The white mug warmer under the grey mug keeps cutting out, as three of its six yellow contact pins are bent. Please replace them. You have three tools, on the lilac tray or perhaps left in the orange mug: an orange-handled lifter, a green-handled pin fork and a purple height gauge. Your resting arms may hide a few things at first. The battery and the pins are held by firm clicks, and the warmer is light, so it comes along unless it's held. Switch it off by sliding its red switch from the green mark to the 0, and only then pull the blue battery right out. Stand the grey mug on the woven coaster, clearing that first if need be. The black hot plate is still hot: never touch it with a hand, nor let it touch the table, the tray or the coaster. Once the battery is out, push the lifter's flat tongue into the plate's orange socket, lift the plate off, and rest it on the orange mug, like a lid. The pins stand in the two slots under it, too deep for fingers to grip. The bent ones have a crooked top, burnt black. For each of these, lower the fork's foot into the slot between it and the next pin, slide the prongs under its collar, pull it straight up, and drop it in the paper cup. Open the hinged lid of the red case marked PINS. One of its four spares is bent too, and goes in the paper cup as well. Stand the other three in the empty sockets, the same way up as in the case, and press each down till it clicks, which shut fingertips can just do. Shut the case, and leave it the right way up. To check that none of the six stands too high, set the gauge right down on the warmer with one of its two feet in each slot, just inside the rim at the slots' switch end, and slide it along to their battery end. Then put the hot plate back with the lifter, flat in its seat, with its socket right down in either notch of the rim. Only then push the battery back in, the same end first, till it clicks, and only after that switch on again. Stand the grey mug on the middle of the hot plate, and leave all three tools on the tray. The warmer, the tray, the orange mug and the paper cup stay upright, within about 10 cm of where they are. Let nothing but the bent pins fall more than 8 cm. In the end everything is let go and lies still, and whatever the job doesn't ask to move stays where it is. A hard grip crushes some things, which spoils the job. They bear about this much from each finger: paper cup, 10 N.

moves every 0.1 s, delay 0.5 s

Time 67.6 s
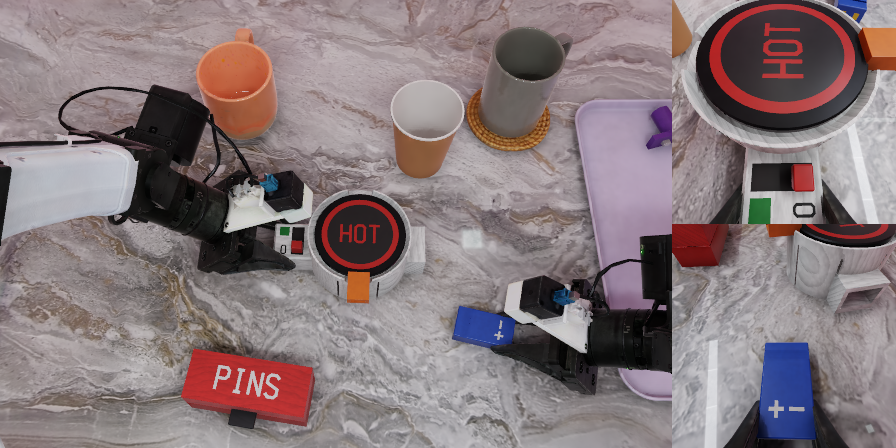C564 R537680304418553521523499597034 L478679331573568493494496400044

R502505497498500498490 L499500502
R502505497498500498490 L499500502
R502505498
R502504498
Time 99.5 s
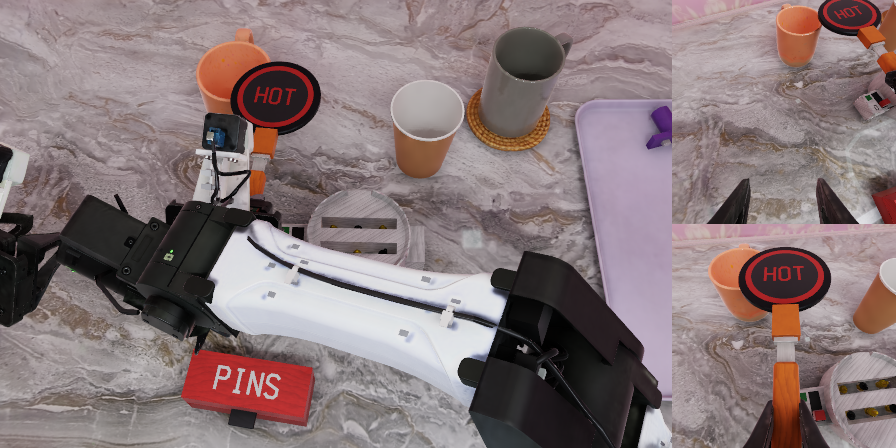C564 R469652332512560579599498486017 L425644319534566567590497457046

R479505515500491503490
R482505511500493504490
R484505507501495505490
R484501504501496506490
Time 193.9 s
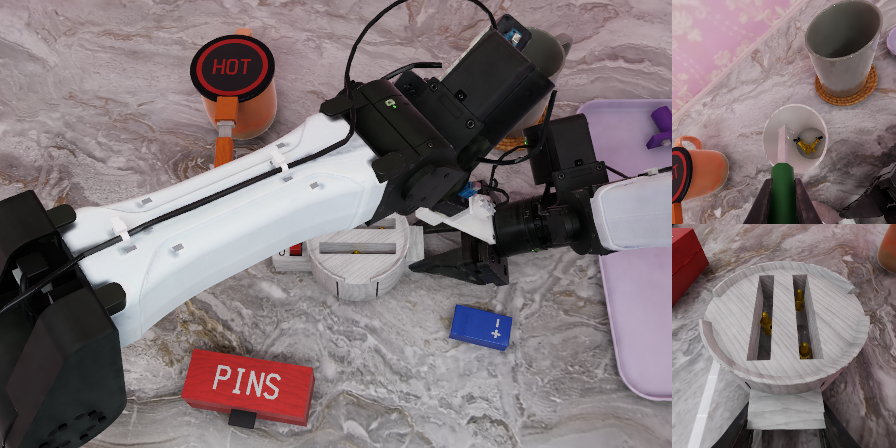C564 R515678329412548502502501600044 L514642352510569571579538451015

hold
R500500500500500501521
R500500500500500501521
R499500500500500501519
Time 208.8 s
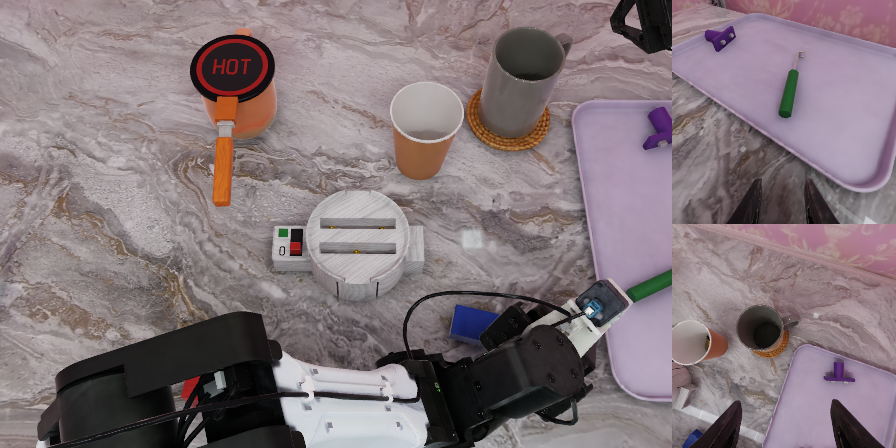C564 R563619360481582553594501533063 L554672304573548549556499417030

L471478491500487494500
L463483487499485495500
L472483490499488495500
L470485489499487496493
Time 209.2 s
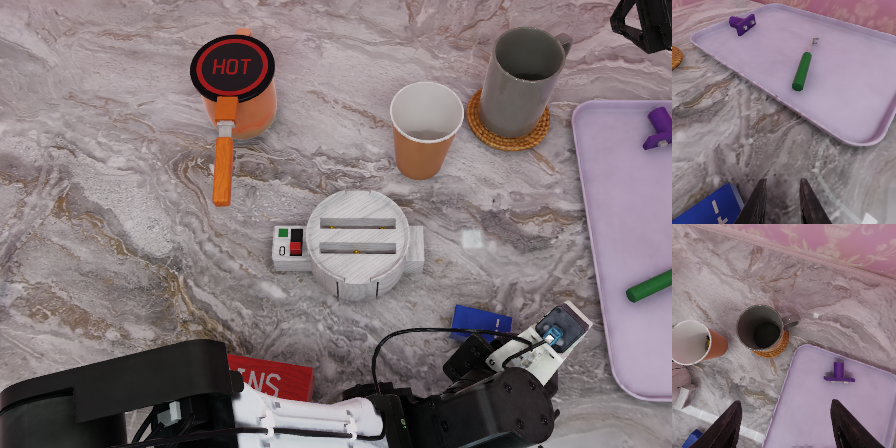C564 R563619360481582553594501533063 L544672298567549555563499423023

L466488490499486497493
L459491487499485499500
L467490490499488498500
L466491490499487499500
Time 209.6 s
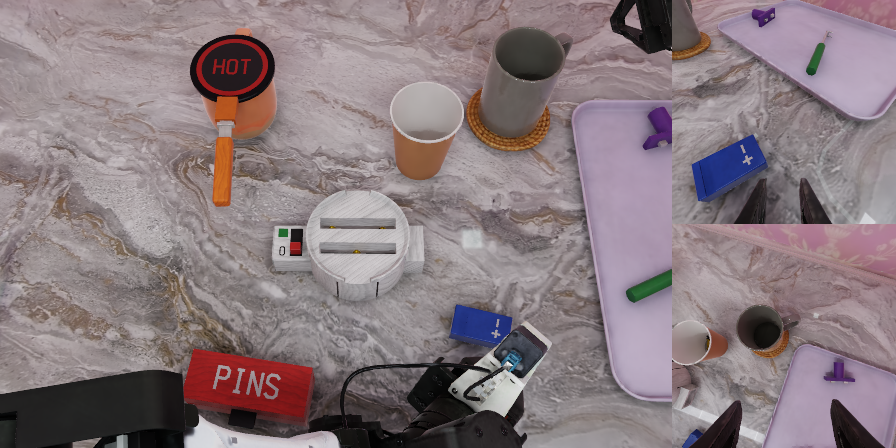C564 R563619360481582553594501533063 L534671293563549560570498429023

L462493490499486499500
L455495487499485500500
L463494490500487500500
L461495492500486500493
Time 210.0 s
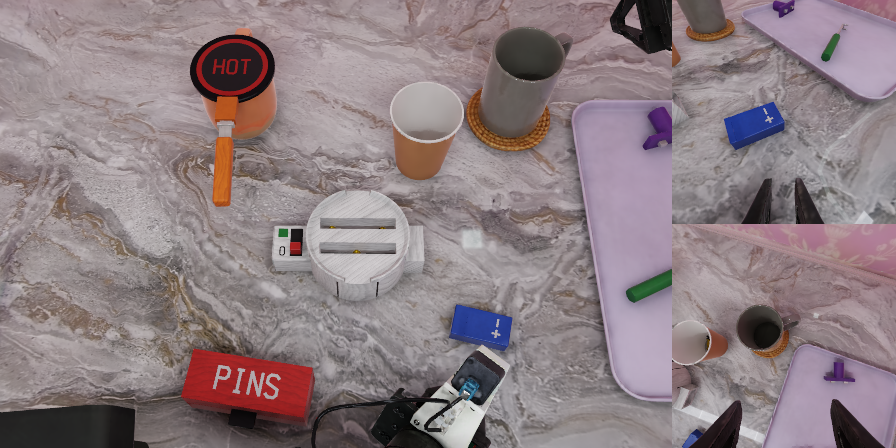C564 R563619360481582553594501533063 L524671288557551565576497435017

L458496494500485500493
L450497492499484501500
L458495494500487501500
L456496497500486502500
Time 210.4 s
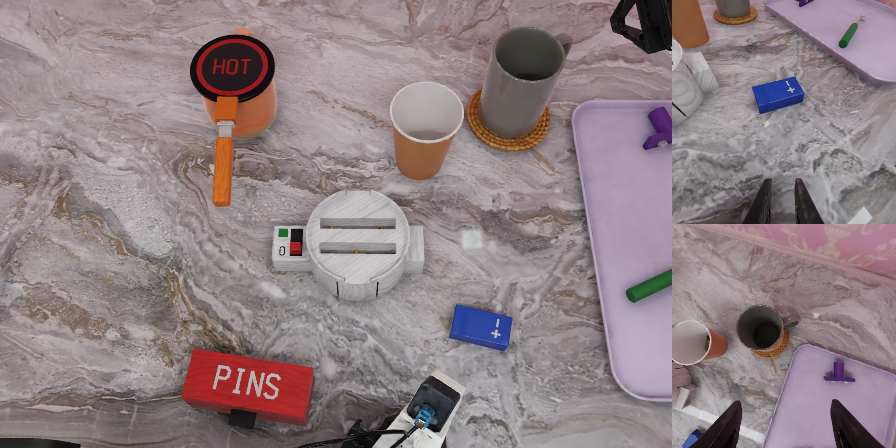C564 R563619360481582553594501533063 L514671282551553568582496442017

L452497498501485502500
L446499497501485503500
L454497499502487503500
L453496502502487503500
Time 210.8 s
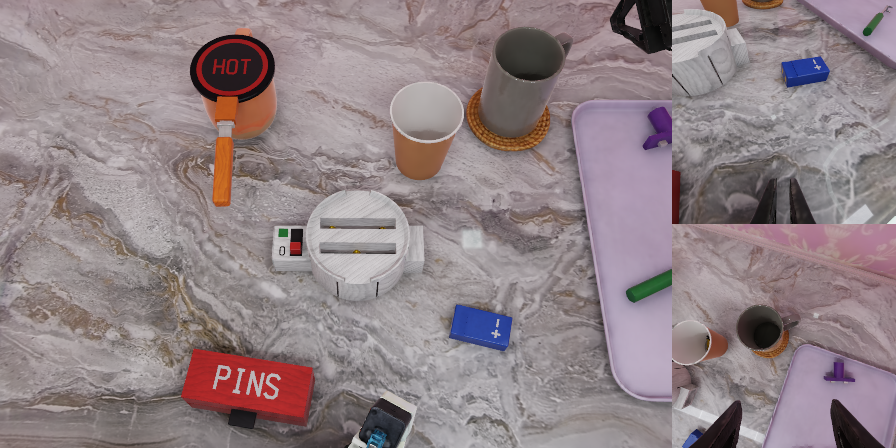C564 R563619360481582553594501533063 L504672277543555571587495451010

L453495503502487502500
L452494502502487502500
L456494503502488502500
L466493505503491502500
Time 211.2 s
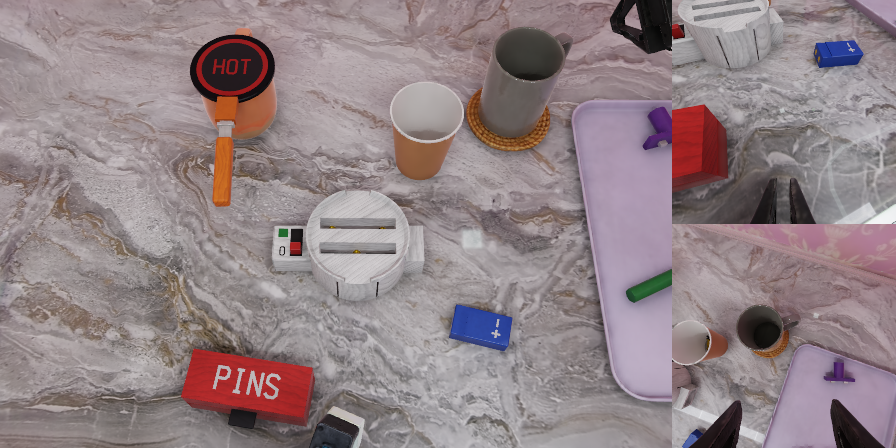C564 R563619360481582553594501533063 L493673274535558573592495460010

L469493506503492503490
L473493505503494503490
L475493504502495503500
L477494504502496503500
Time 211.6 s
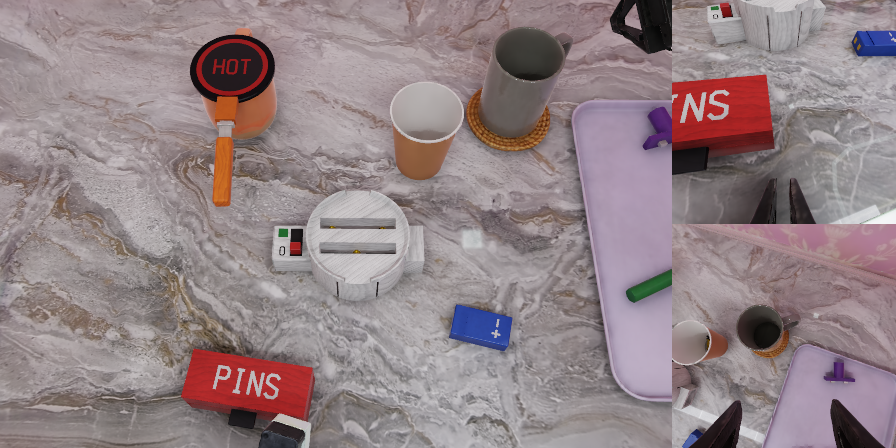C564 R563619360481582553594501533063 L482675273527560575595495470010

L479494504502496503500
L481495503502496503500
L481495503501497504500
L480495503501497504500
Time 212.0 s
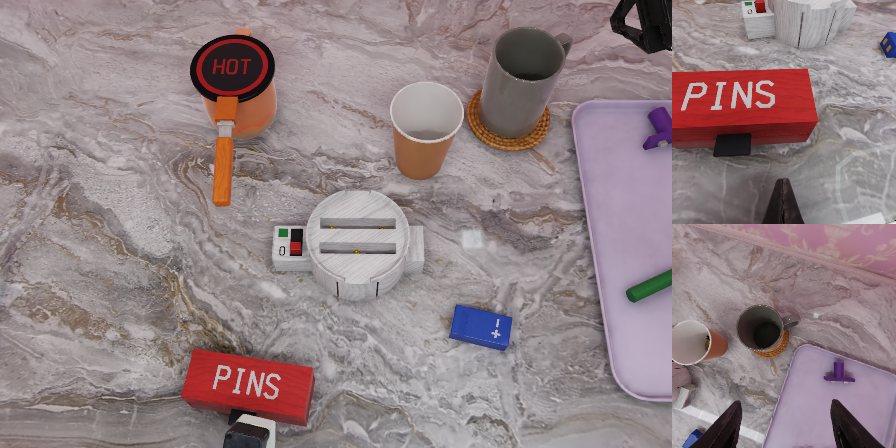C564 R563619360481582553594501533063 L475675273521560577597495477000

L483494504502498504500
L486494503502498504500
L489494503502499504500
L490494503502499504500
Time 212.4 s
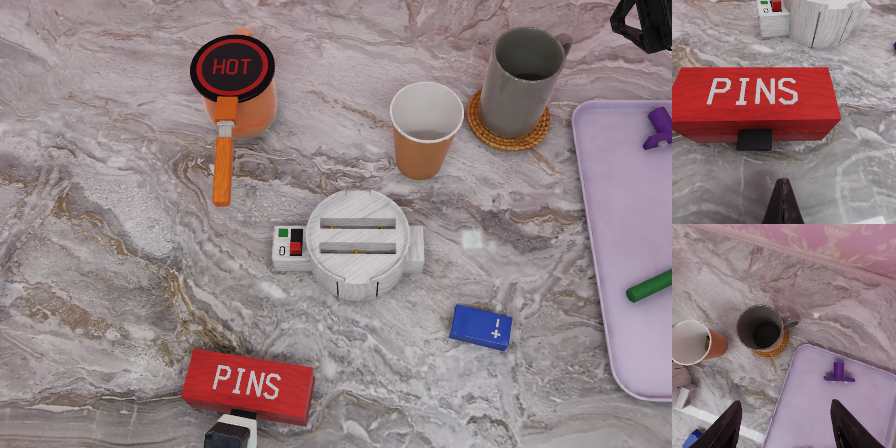C564 R563619360481582553594501533063 L472675273519560577598495480000

L491493503502499504500
L491493504502499504500
L492494503502500504500
L495495502502500503500
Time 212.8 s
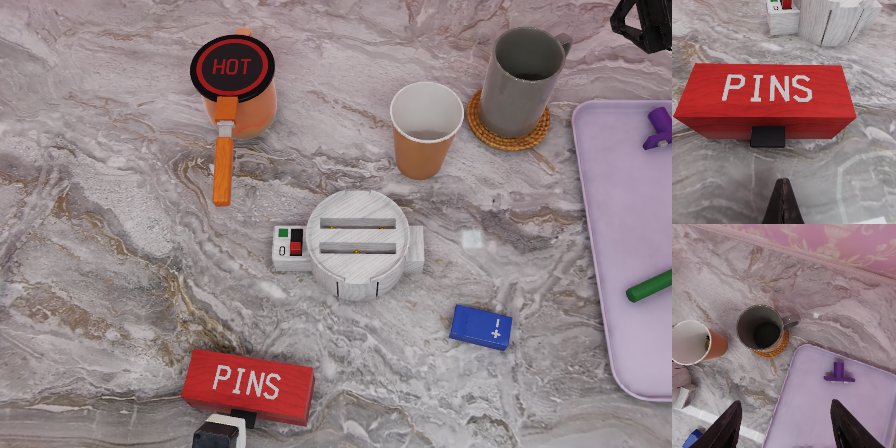C564 R563619360481582553594501533063 L469675273518561577598495482000

L496497502
L499498501
hold
L502499500
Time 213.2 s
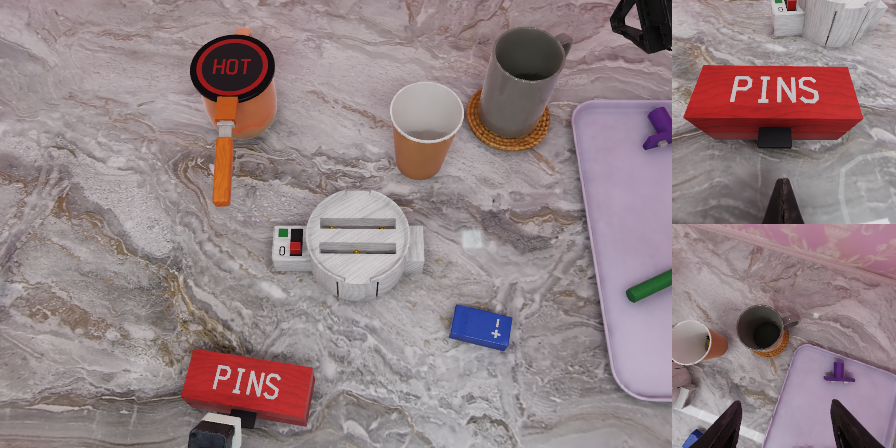C564 R563619360481582553594501533063 L468675273516561578598496482000

L503499500
L503499500
L503499500
L502499500
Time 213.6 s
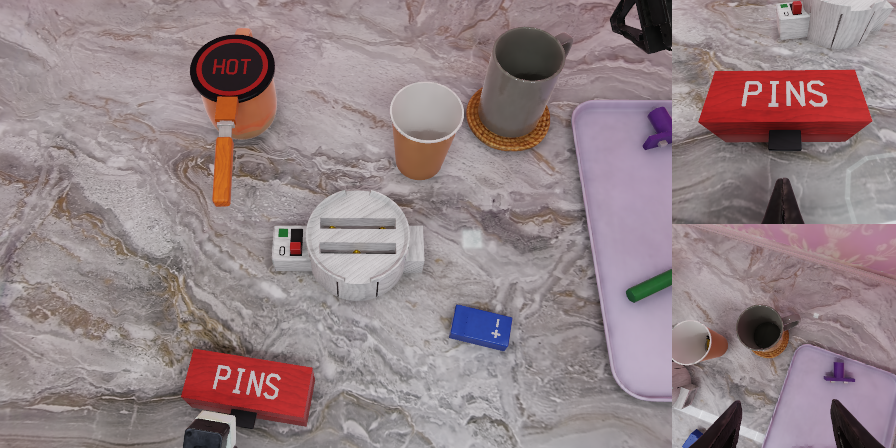C564 R563619360481582553594501533063 L466674274514561578598499482000

hold
hold
hold
L502505505
L503510509500500499500
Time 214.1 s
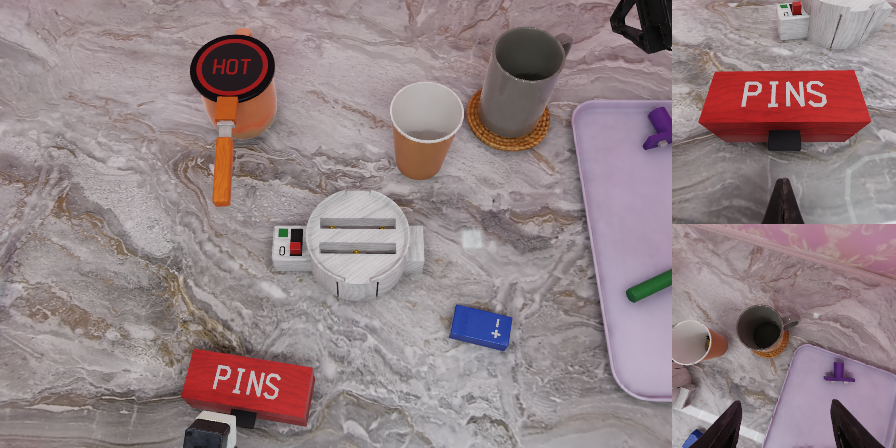C564 R563619360481582553594501533063 L467674274514560578598499482000

L503515513
L499519516500501500500
L500520516
L503519515
L504513510
L504508505
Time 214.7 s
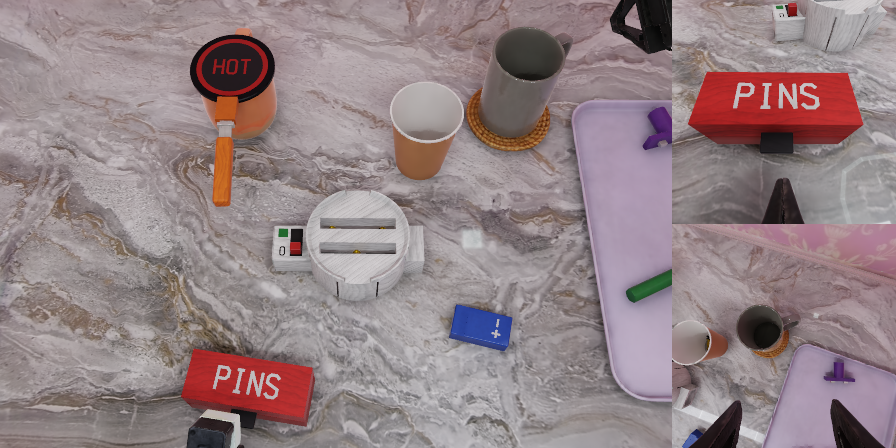C564 R563619360481582553594501533063 L468674275516560578598496483000

L503504502
L499504502
L497499502
L495494503499500502500
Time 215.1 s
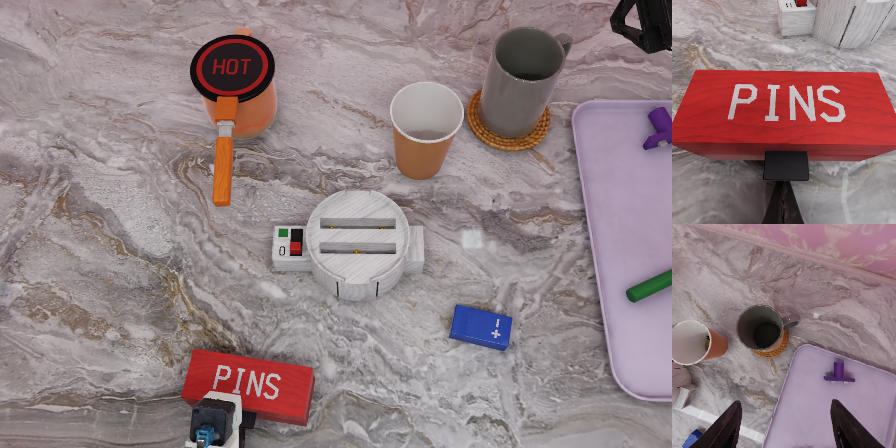C564 R563619360481582553594501533063 L467680279515560578599497483000

L495490503498500502500
L496486503497500502500
L496486503496500503500
L497487503495500503500
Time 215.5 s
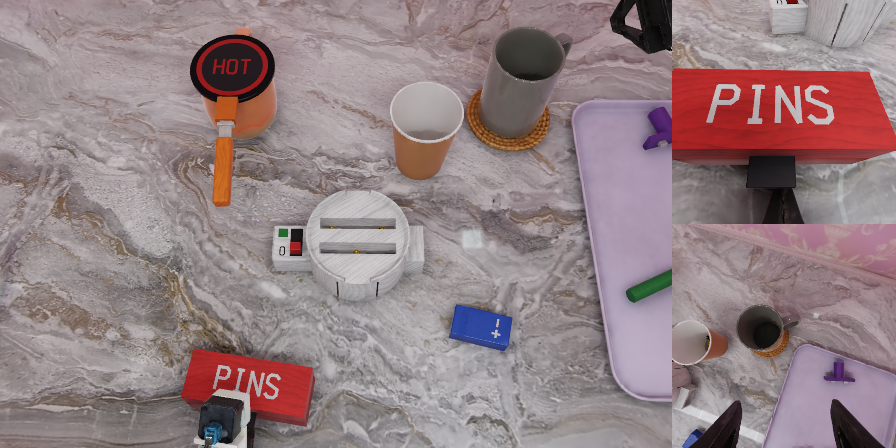C564 R563619360481582553594501533063 L470680279518560578598495482000

L498487503494501503500
L499488503494501503500
L500488504494501504500
L501488505493501504500
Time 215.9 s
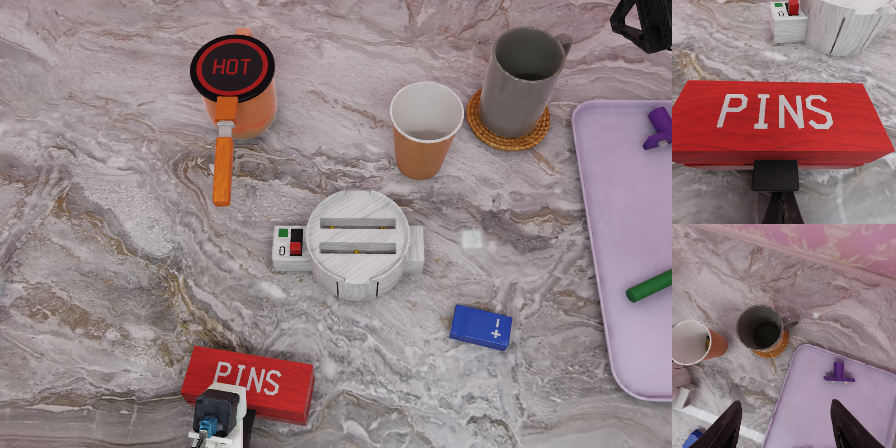C564 R563619360481582553594501533063 L469677280518560578598494482000

L501487507492502503500
L502486509492502502500
L503487510492503502500
L505488510491503503500
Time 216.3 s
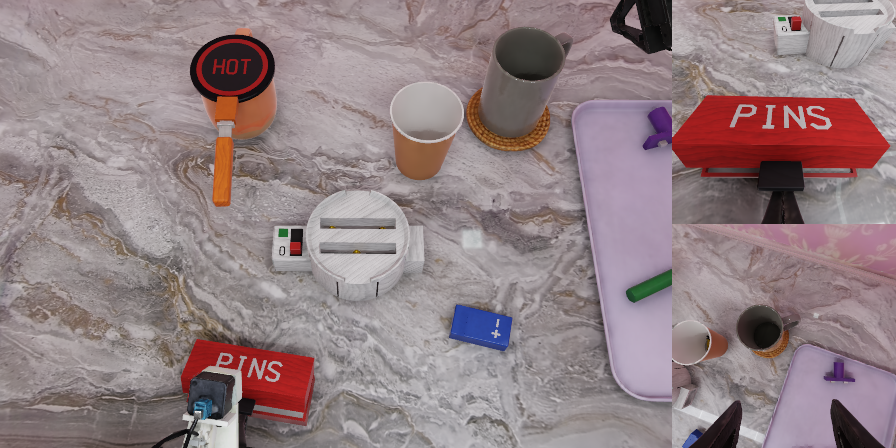C564 R563619360481582553594501533063 L469672282517563576598494483000

L506490511491504502500
L507491512491504501500
L509493513491505500500
L511493514491505500500
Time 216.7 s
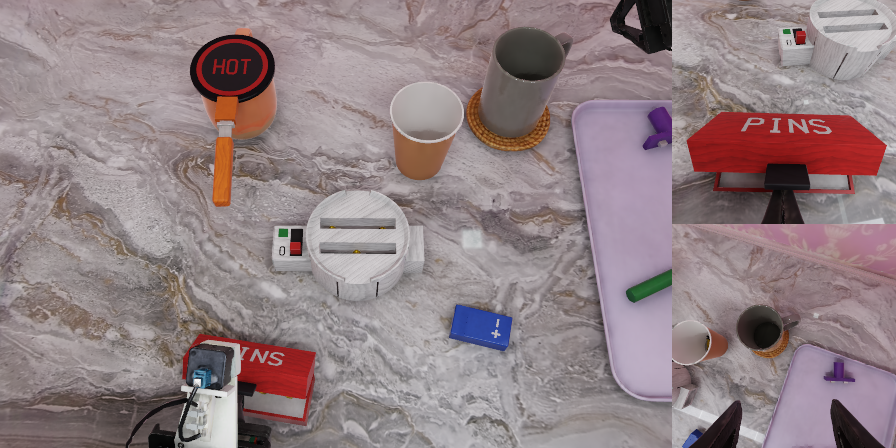C564 R563619360481582553594501533063 L468667286515566574599495485000

L514495515491505498500
L516496516491505497500
L516500516491505497500
L517502516491506497500
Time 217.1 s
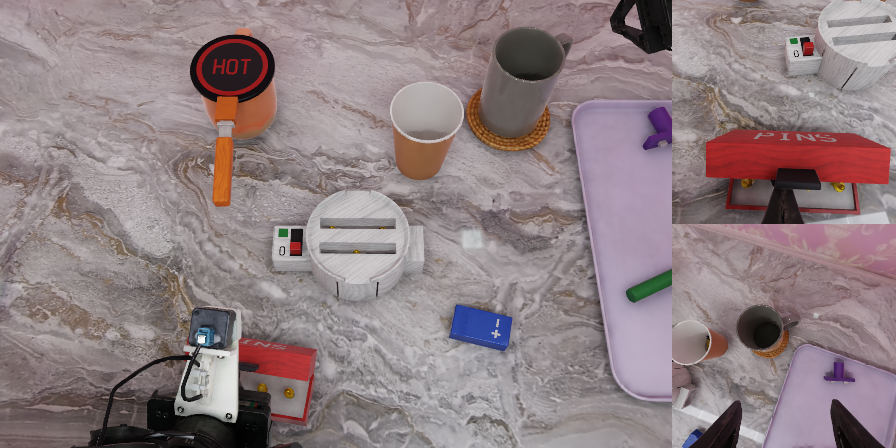C564 R563619360481582553594501533063 L467664291511571570599499486000

L517501510494506496500
L516498504496505495500
L514492491497506495500
L512487483498505495500
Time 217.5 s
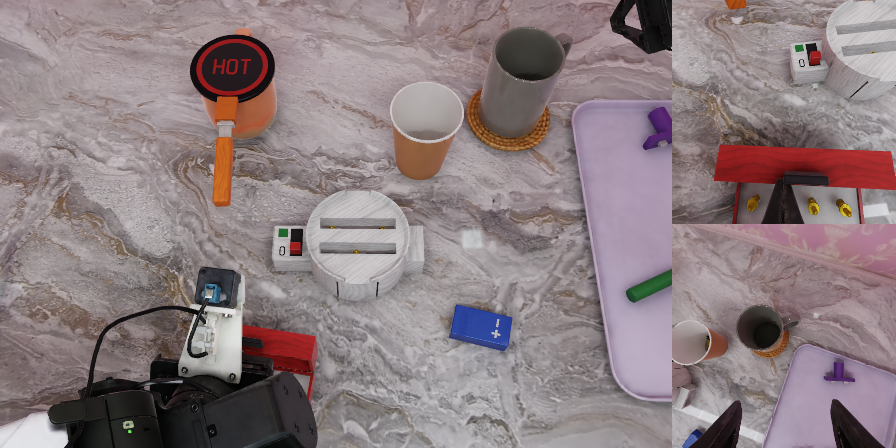C564 R563619360481582553594501533063 L467663297508576564599501487000

L509484479498505495500
L507485482496510498514
L504488488494514501506
L505492491492520504500
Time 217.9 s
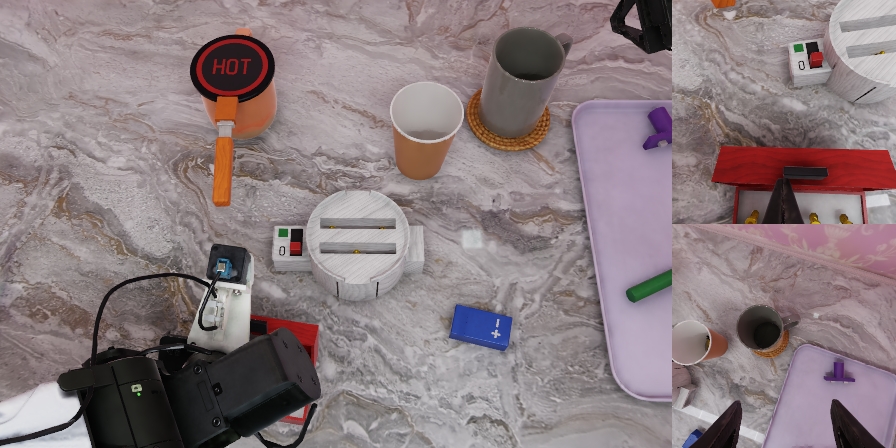C564 R563619360481582553594501533063 L468665300508580560599502485000

L506494492491524505500
L507494493491526506505
L509494492491528506505
L510493492491529506505
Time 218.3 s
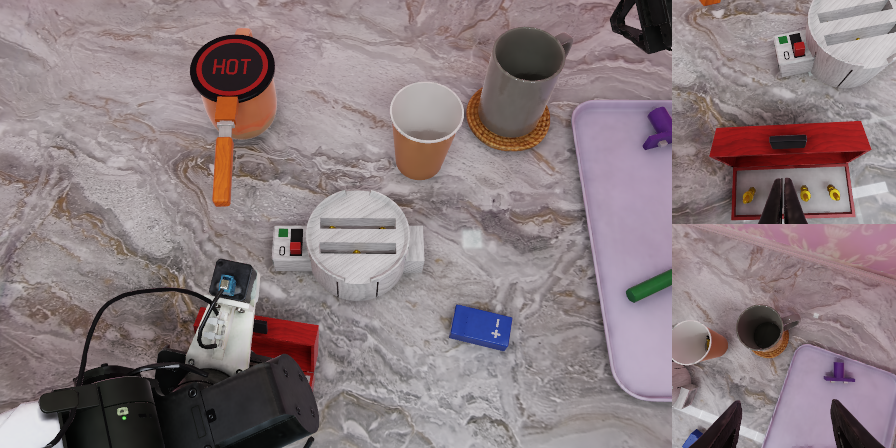C564 R563619360481582553594501533063 L469662295512581558597502477005

L511493491491530505500
L510493491490530505500
L510494491490530505500
L510494491490530505500
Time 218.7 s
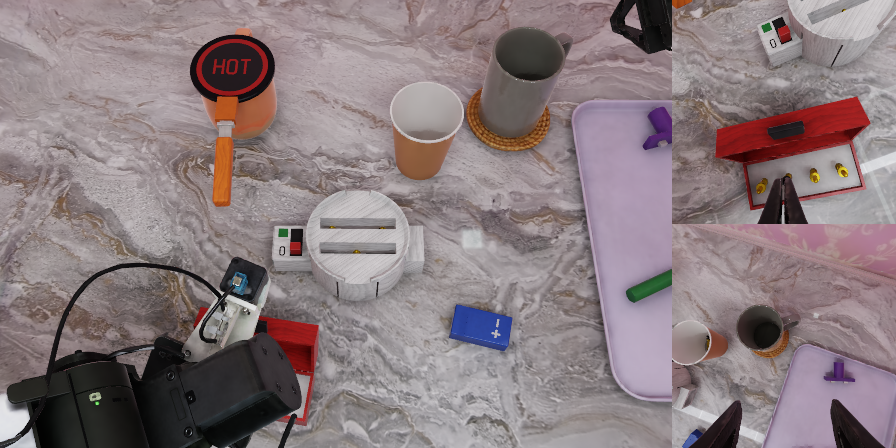C564 R563619360481582553594501533063 L467661293514586550591509459004

L510496491490531506500
L509496491490531506505
L509496491490530506505
L509495491490530505500
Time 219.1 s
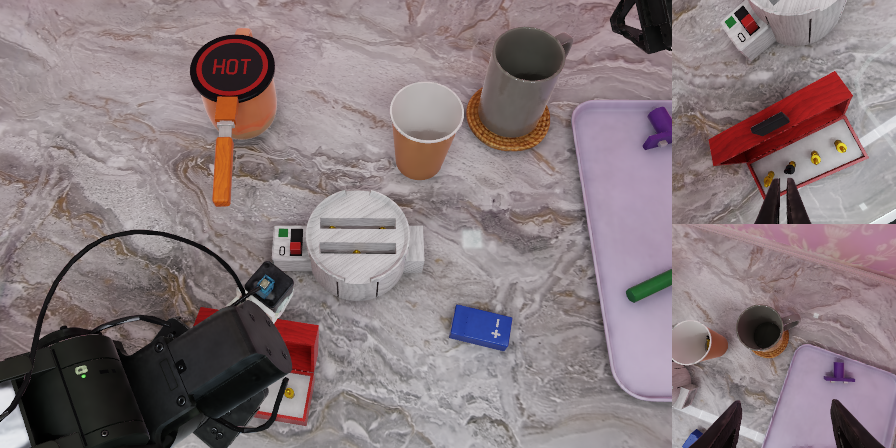C564 R563619360481582553594501533063 L467660292516591539577513438006

L508496490490530505500
L507496490490529505500
L507495490490529505500
L507495491489529505505
